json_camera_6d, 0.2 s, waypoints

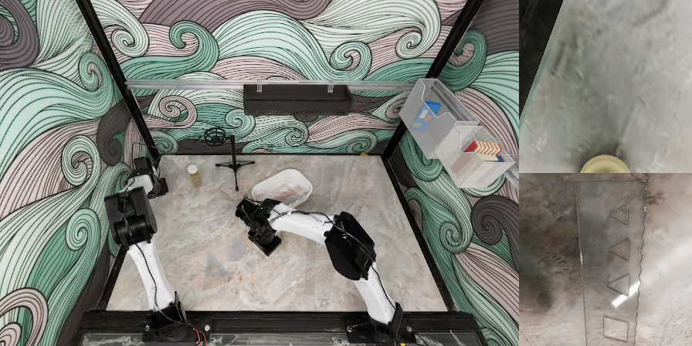R 16 269 884, -1 64 77, 71 55 -44, 52. L -439 80 1061, -17 21 96, 94 -27 23, 25. Camera 884, 0 -65 -76
{"right": {"position": [0.016, 0.269, 0.884], "rotation": [0.704, -0.539, 0.462, 0.710, 0.548, -0.442], "gripper": 0.052}, "left": {"position": [-0.439, 0.080, 1.061], "rotation": [-0.306, -0.939, 0.155, 0.936, -0.267, 0.229], "gripper": 0.025}}

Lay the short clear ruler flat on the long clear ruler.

{"right": {"position": [0.017, 0.284, 0.899], "rotation": [0.696, -0.549, 0.463, 0.718, 0.529, -0.452], "gripper": 0.053}, "left": {"position": [-0.438, 0.082, 1.060], "rotation": [-0.306, -0.937, 0.167, 0.938, -0.267, 0.220], "gripper": 0.023}}
